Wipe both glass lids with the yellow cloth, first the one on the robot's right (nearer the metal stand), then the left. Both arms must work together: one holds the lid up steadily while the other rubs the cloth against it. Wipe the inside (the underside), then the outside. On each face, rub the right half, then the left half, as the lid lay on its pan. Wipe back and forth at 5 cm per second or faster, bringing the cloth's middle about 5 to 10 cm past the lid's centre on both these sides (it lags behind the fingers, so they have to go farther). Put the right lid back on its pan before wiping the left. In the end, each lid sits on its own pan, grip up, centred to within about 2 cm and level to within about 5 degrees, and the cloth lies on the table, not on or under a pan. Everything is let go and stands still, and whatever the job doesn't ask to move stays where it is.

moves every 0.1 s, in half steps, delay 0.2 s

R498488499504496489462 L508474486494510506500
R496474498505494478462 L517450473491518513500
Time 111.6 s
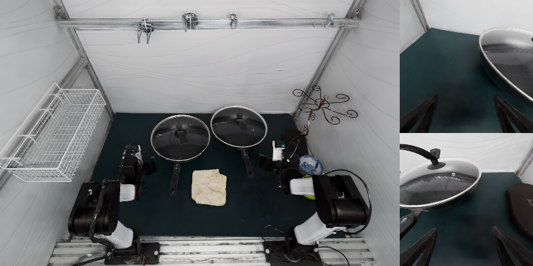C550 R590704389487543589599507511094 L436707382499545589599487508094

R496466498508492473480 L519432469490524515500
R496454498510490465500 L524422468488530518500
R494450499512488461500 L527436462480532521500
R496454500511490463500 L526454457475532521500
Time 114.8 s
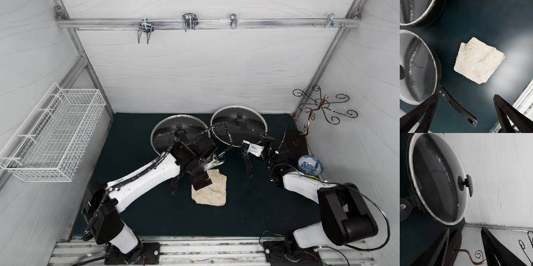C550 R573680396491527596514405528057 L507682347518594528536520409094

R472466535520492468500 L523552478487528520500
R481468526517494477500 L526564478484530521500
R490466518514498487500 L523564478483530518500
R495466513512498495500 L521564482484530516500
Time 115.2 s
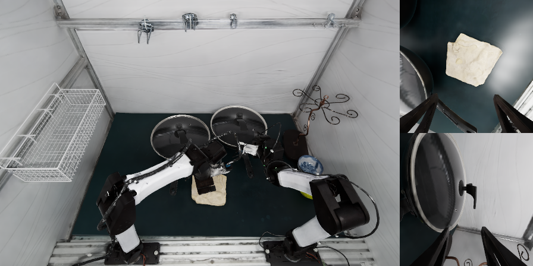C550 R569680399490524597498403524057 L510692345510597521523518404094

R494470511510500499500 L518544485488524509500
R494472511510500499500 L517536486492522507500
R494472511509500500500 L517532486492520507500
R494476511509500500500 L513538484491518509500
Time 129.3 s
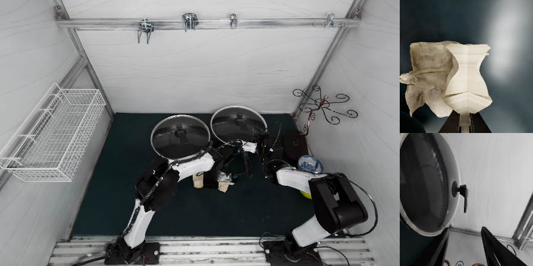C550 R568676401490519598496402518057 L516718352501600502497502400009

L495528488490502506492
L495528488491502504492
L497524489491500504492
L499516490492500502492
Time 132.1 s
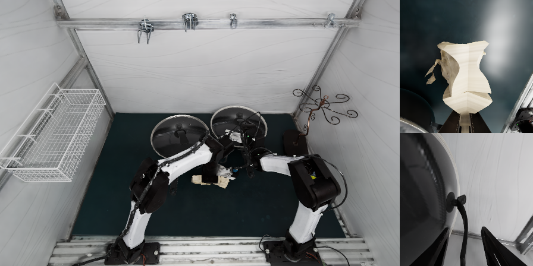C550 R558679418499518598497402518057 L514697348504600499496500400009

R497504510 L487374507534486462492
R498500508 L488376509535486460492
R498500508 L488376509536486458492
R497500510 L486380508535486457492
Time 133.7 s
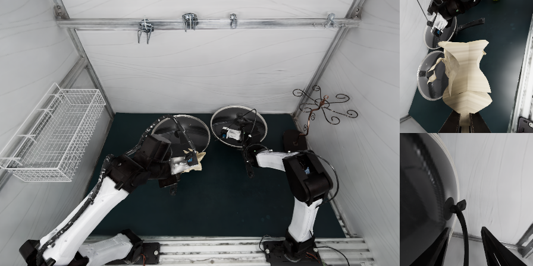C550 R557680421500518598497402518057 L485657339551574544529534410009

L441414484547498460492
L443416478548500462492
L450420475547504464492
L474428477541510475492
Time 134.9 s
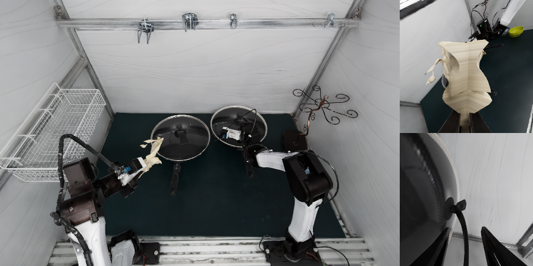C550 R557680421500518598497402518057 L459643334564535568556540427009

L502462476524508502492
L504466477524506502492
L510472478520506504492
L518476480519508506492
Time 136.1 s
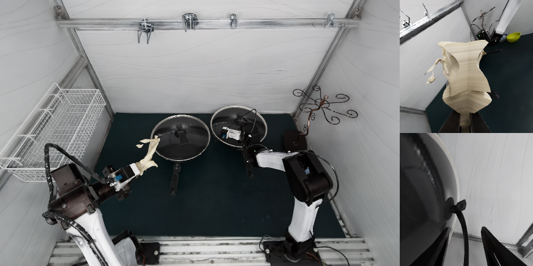C550 R557680421500518598497402518057 L459638330567527569553547430009

hold
R500500500500500500460
R500502500500500500460
R500500500500500500463
R500500500500500500483
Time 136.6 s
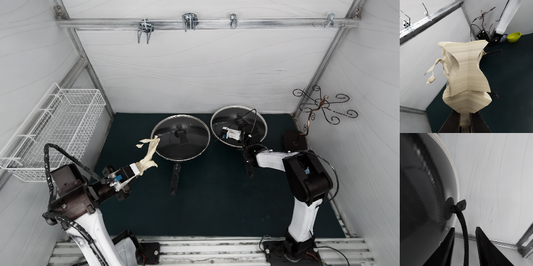C550 R557680421500518598497402518017 L459638330567526569553547430009

hold
hold
hold
L500504500502500501492
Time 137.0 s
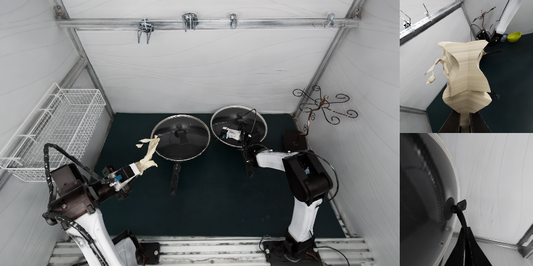C550 R557680421500519598498402519005 L458638330567526569553548430009

L497506501
R500472504504500500496 L497506501
R498442508510500503496 L500508500
R498414508510500503496 L501508498
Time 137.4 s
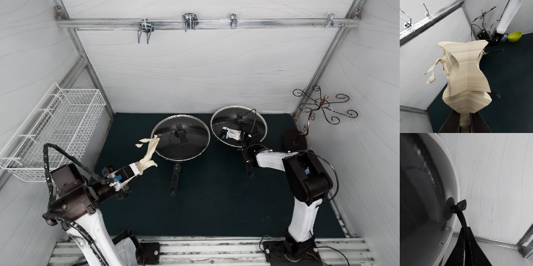C550 R557680421500519598498402519005 L458638330566526570554549431009

R499384506511500501496 L503508499
R500360504512498502496 L503508499
R502364501514498503496 L503508499
R501348489519498508496 L503506499
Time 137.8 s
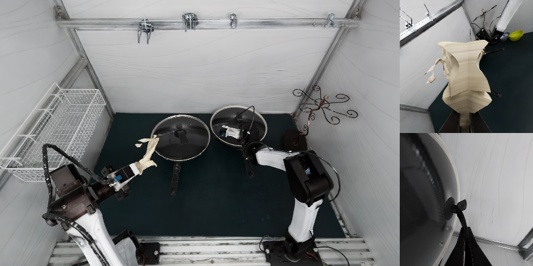C550 R556677422501524597497403524005 L458638330566526570554549431009

R500354487524496511496 L503504499
R498332478525496516496
R500336487530498516496
R498326495538498514496
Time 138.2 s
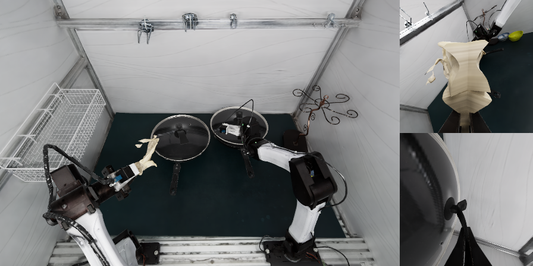C550 R556677420501532595496405532005 L458639331566526570554548431009

R497324501544498515496
R496324503547498514496
R496324503547498514496
R496324503549498515496
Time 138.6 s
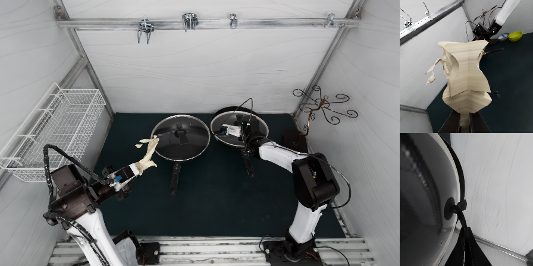C550 R556677419501537593496407537005 L458639330566526570554548431009

R495328504549498515496
R496334507549500518496
R499346511548502517496
R496342503541502520496
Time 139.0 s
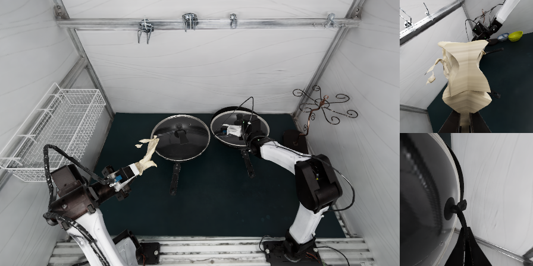C550 R556673418500536593494407536005 L458639330566526570554548431009

R496378503533502518496
R488402480522500526496
R481428455510500535496
R477450446502498538496
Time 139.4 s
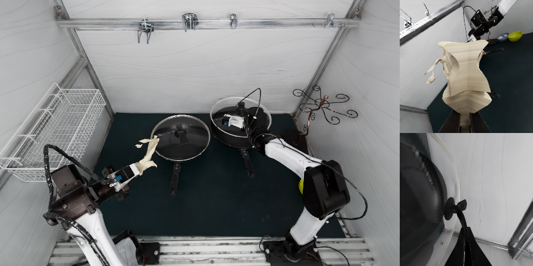C550 R555653418497522598500402522005 L458639330567526570554548431009

R473458437498496545496
R472464435496496548496
R477474442496498545496
R474484438493498546496
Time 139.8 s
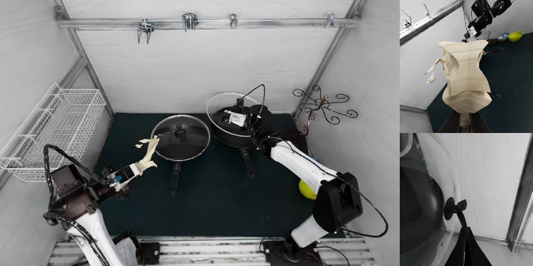C550 R552644408493522597512403523005 L458639330567526570554548431009

R471492436492496548496
R473504444489496544496
R471510441489496546496
R469514440488496548496
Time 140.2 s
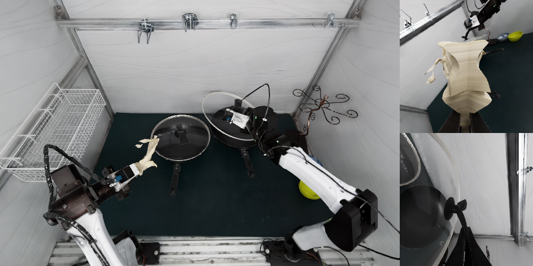C550 R548635395485523596531409526005 L458639330567526570554548431009

R470518447489498546496
R467518443488498548496
R465516442487498550496
R469518449488500548496
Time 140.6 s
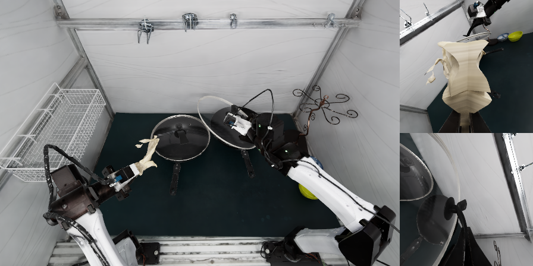C550 R545632382477525594545417533005 L458639330567526570554548431009

R468516446488502548496
R469516444488502551496
R472518455488504548496
R469518453486504551496
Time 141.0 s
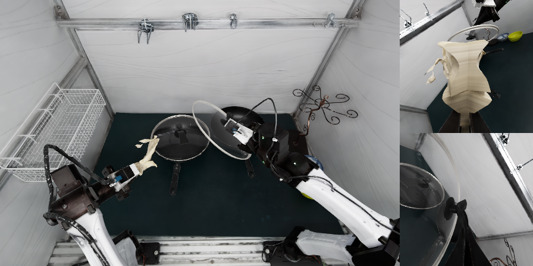C550 R541631370469524592557427539005 L458639330567526570554548431009

R465516451483506557496
R469518469486508547496
R467520473481506551496
R464520478479508555496
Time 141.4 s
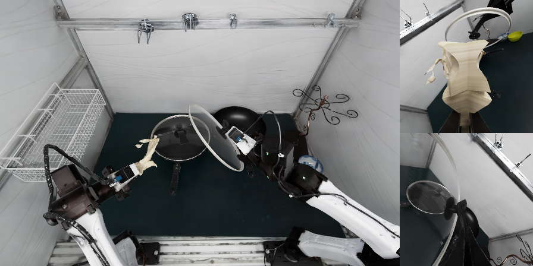C550 R537630359462523590566440544005 L458639330567526570554548431009

R461526483474510561496
R458526486473510563496
R455528496471510566496
R455528503468512567496
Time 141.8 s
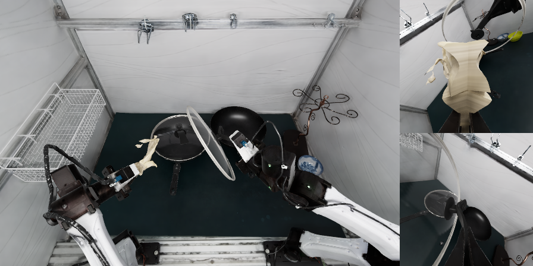C550 R533630351456523587577461550005 L458639330567526570554548431009

R455526507468512567496
R453520511469512570496
R449520511471512571496
R444520511470510572496
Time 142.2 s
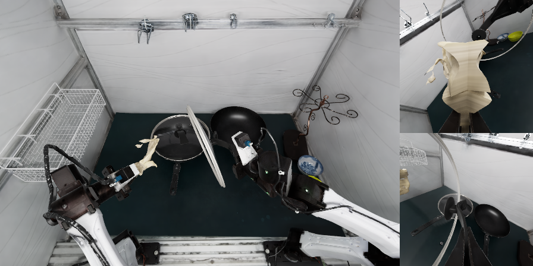C550 R531633348453525584584483552005 L458639330567526570554548431009

R441518509470510572496
R438514509470508575496
R438514509472508572496 L525502504498508499492
R441514511475508566496 L545502509498516499492
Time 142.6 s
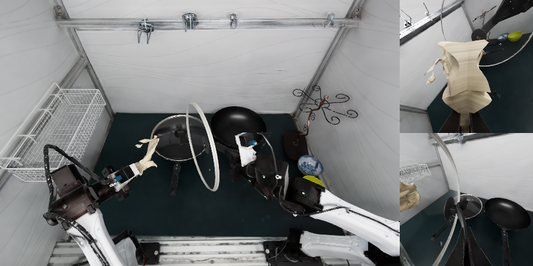C550 R527635345449525582586514550005 L458639330567526570554548431009

R445512513476508560496 L551500514497516501492
R453510515483508548496 L518492526
R462508520489508537496 L504492539496492500492
R466510520494506528496 L503494536496490503492
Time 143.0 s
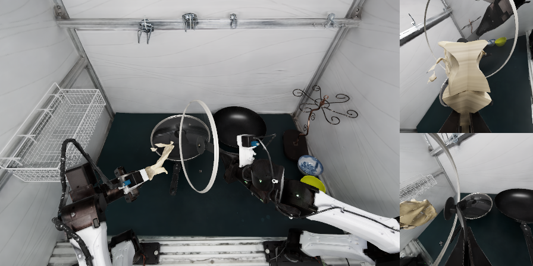C550 R523637344445523581582536545005 L469640328578526557541548422009

R470512522496506523496 L511498529496496503492
R470514522497506521496 L508496527499494502492
R470514522498506520496 L503498529499492502492
R473510520499506518496 L502498526501492503492
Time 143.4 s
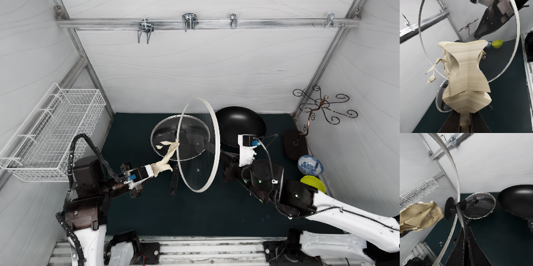C550 R522637344445522581580541544005 L472640330580526554539546420009

R481494515502504517496 L503496524501494503492
R491472509506502519496 L504498527501494503492
R495452504509502521496 L502500526501494503492
R496448503511502522496 L496500528501492503492
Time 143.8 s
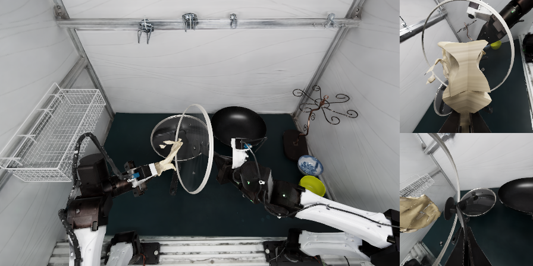C550 R519644346446526580582541541005 L474640330581526552537546419009

R496452503510502519496 L491500525501490503492
R498458504509500516496 L489498524501490503492
R497462501508500515496 L490498522501490503492
R496464500507498513496 L491498520501490503492
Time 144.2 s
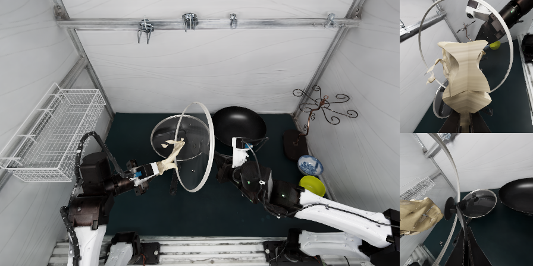C550 R519643346447523581581543540005 L475640331582527551536545419009

R496464500507498513496 L491498516501492503492
R497464501507498513496 L494496511
R496464500507498513496 L497496505
R495466497507498513496 L499496502
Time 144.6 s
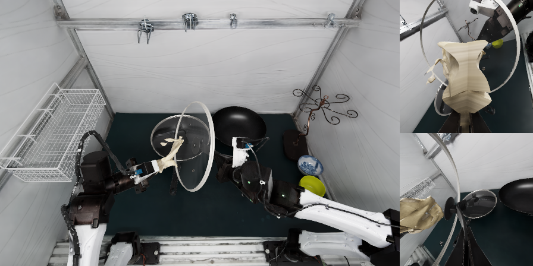C550 R519643346447523581581543540005 L474640333580528554538545420009

R495466497507498513496 L500494500
R496466500507498513496 L501494498
R496468503507498513496 L502494496
R495470502507498513496 L502496496
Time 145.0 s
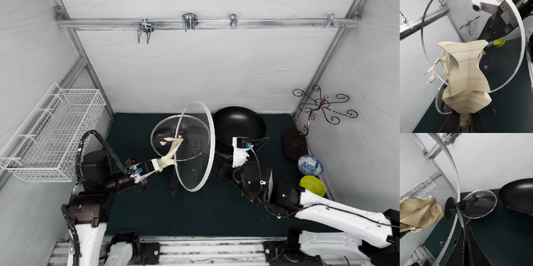C550 R520642346447523582580544540005 L474640334579528555539545420009

R493470501505498512496 L501496498
R493472501505500512496 L501496498
R495472502505500512496 L499496497
R495474502505500512496
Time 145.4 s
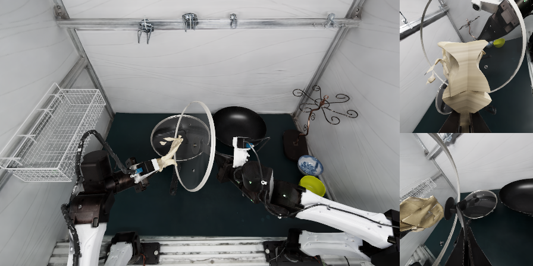C550 R519642346446523581580544541005 L474640334579528555539546420009

R496474503506500510496
R495476502506500510496
R495476502506500510496
R495476502505500512496
R496476503505500512496 L502502496
R496476503505500512496
R495476502505500512496
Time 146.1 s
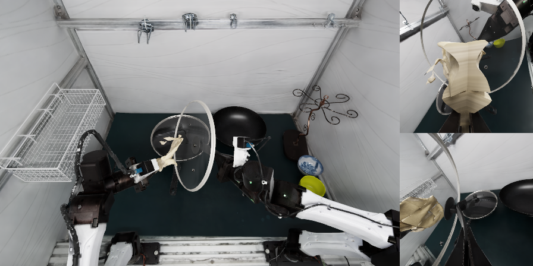C550 R519641346446522581580544541005 L474639334579528555539546420009

R495476502505500512496
R495476502505500512496
R496476503505500512496
R496476503505500512496 L527516492495510502492
R495476502505500512496 L552532485490518506492
R495476502505500512496 L560540485489522508492
R495476502505500512496 L556550489485516510492
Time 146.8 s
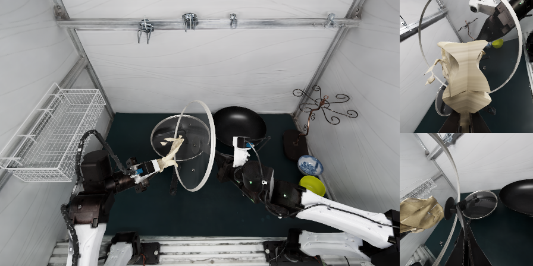C550 R519641346446522581580544541005 L478640331583529548532546417009

R496476503505500512496 L553554495485510510492
R495476502505500512496 L550552496487508511492
R495476502505500512496 L531548535487500511492
R495476502505500512496 L512540577490494510492
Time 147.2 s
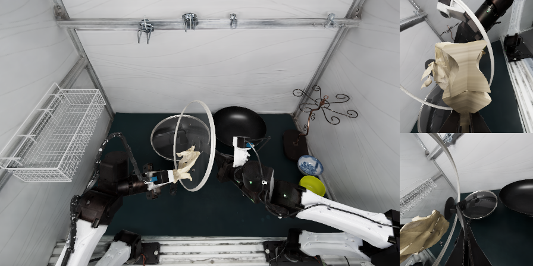C550 R519641346446522581580544541005 L489647324588535532516541410009

R496476503505500512496 L505540591490492510492
R495476502505498512496 L525486571486494501492
R493476501505498512496 L547422535485496490492
R489474499504496514496 L533434493483490489492
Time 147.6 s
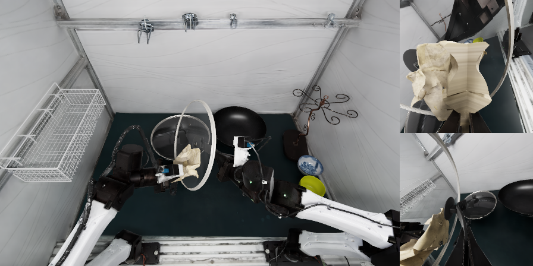C550 R521641347448522583582542539005 L491653335586543528515532406009

R480478491502492513496 L516472459482488488492
R475486491502490508496 L498514444479486493492
R478492495503494506496 L491528488473486495492
R490490506503500506496 L489532537465488497492
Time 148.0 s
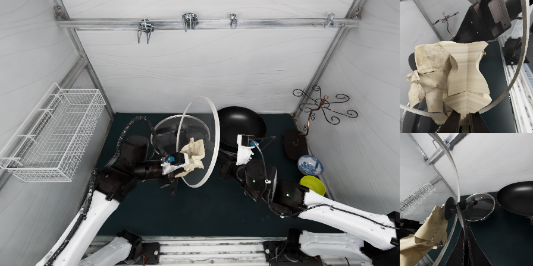C550 R521639347447520583580545540005 L494647333586543530520526406009

R500486513505506507496 L488534568462488498492
R503480511506506510496 L511486563458486489492
R503472504507502513496 L536434542460484481492
R499468497506500515496 L546390537462480474492
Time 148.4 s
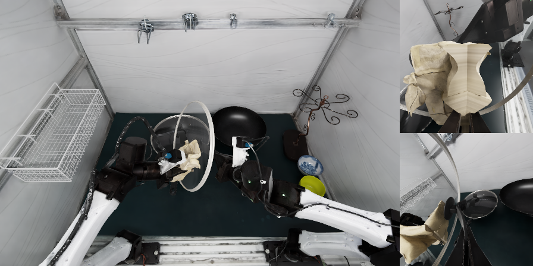C550 R520642347448523582581543540005 L493650338585546527526508404009

R492468493507494513496 L551366537462478470492
R489474492506494510496 L541374563461476467492
R494478494505496507496 L527396583455474469492
R498478499505498507496 L526432539450474475492
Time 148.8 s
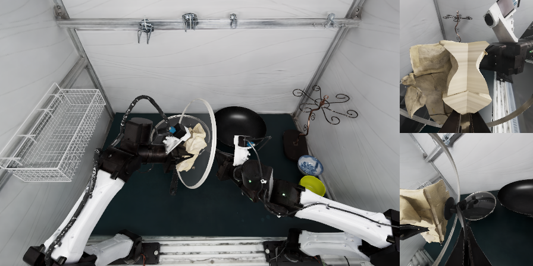C550 R520641347448522583580545539005 L499634343587541526533491406009

R496482498506498506496 L528448490450476479492
R495484497505496503496 L519468469461480488492
R495486497505496503496 L503480506466480488492
R492488498505496503496 L490490547466482486492
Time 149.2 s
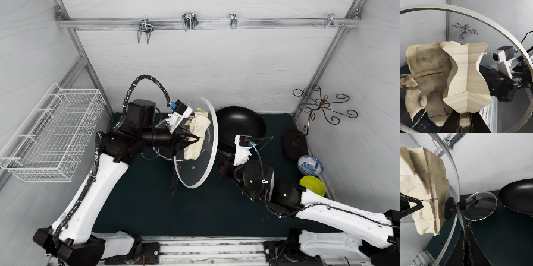C550 R520640347448520583579547539005 L503623347589537527541464416009

R493490501 L490498560473484487492
R495490502 L491528534488494498492
R495490502503500506496 L491554495503504506492
R495488502503500506496 L488574475513508514492
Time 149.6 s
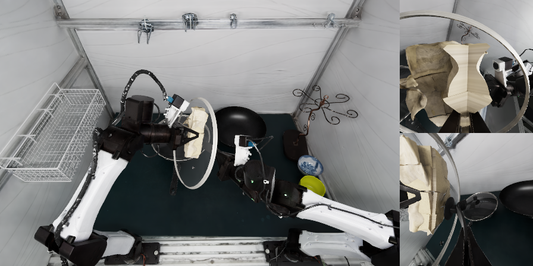C550 R520639347447520582579545541005 L502621350589536527543452423009

R496484503504502509496 L485586460519512519492
R499480506504504514496 L486586454523514521492
R500474512505506516496 L486590451523516524492
R502472513505508516496 L485588448526516523492
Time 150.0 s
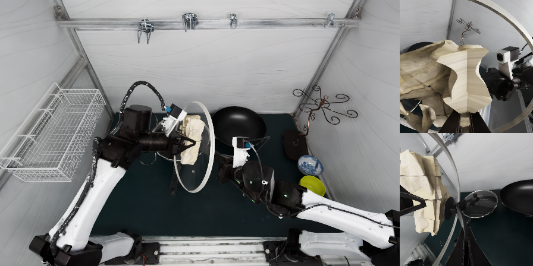C550 R519641345445523580580542543005 L499629346588538527542459419009

R502472513505508516496 L484586446528516524492
R502470513505508516496 L484580446528516524492
R503468511505508516496 L479568493523512520492
R503468511506508519496 L473560538518508517492
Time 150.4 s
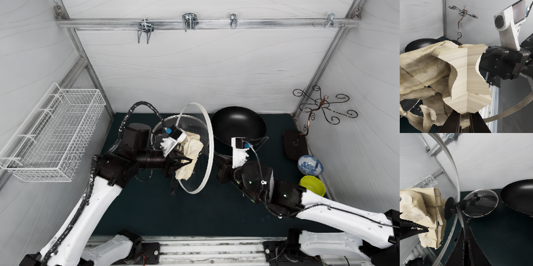C550 R519642345444524580580542543005 L496642335587544525538475411009

R501468510507506517496 L476550553512504511492
R500468509507504517496 L505498546494498499492
R497472505506502515496 L536446531481494485492
R495472502506500515496 L548392524474486477492
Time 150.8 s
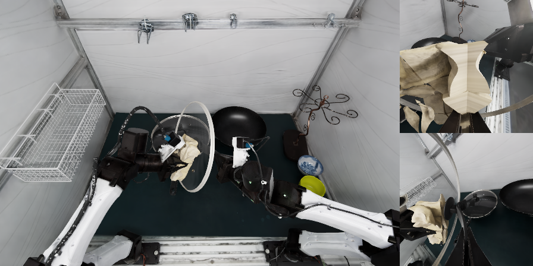C550 R519642346446523581580543541005 L493648340584547526538482409009

R490474497505496512496 L556368523468480471492
R489476496506494510496 L550368521462474470492
R490478497506494510496 L543380521454470472492
R492478498506496510496 L517432548450468479492
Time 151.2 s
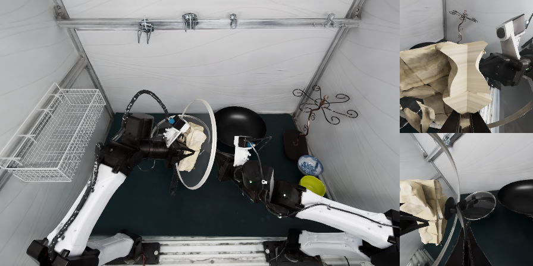C550 R520641347448522583581544539005 L500632344588541524538469413009

R492480498505496507496 L497476576451470482492
R494484499504496505496 L487512575456474489492
R494484499504498505496 L500508530456480492492
R496484500504498505496 L518486476460484494492
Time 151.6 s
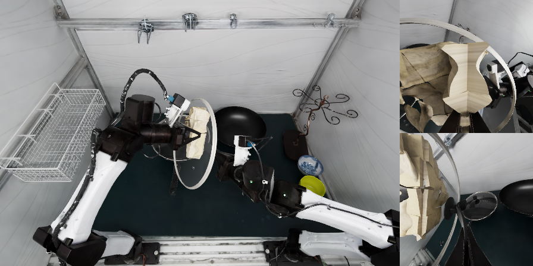C550 R520640347447521582580546540005 L503619349590535527543448426009

R495482497505498507496 L521472450463484493492
R495482497505498507496 L508508456463486496492
R495482497505498507496 L493544462463492496492
R494482499505498507496 L488568468465496497492
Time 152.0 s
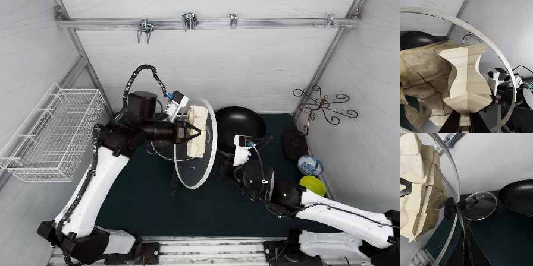C550 R520640347447521583580545540005 L504618348588538529547433443009

R496480500504500509496 L495528518465490492492
R498474504503502511496 L505478566466484486492
R498472504504502514496 L522442539464484487492
R496472503505500512496 L531432494465484490492
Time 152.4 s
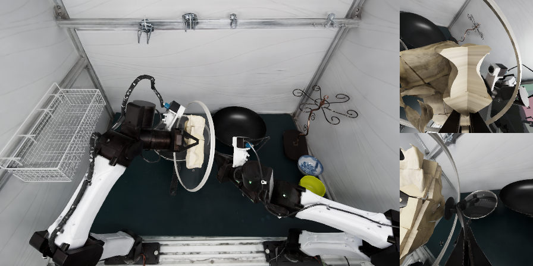C550 R520642347447522582581543540005 L503622346589539525546424455009

R492472498505496512496 L518458480474488493492
R490474497506496510496 L504482497486490497492
R494476499504498509496 L495510522491492500492
R496478500504500509496 L494516531496492500492
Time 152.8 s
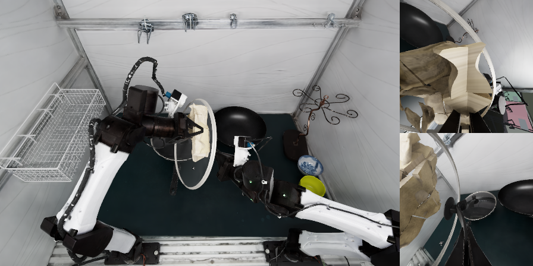C550 R520641347447521582580545540005 L506614347589538525545417467009

R497478501504500509496 L495516534498494499492
R497478501504500509496 L496518537498494499492
R497478501504500509496 L497518539500494500492
R497478501504500509496 L498518542502492501492
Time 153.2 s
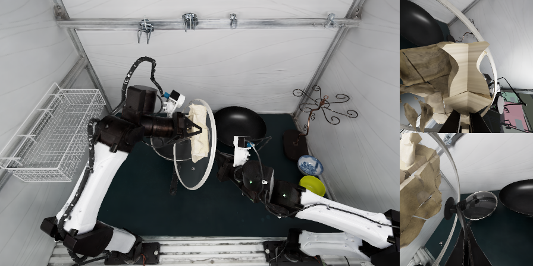C550 R520641347447521582580545540005 L505614347589538524544416470009

R499478502504502509496 L499520543502494501492
R499478502504502509496 L501518539504494502492
R499478502504500509496 L501516535
R499478502504500509496 L503516531
